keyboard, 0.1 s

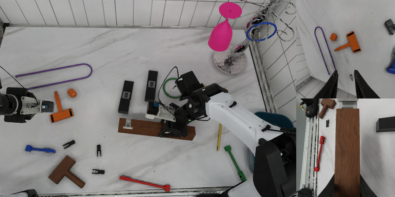R 93 756 238, -57 80 -20, 6 28 96, 32. L -325 730 306, 24 90 37, -3 39 -92, 35. Camera 849, 6 90 42, 100 -6 0

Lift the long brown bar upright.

R> a2 r5 w1 k2 e1 j1 x12 L> d8 r6 i2 e1 l1 z8
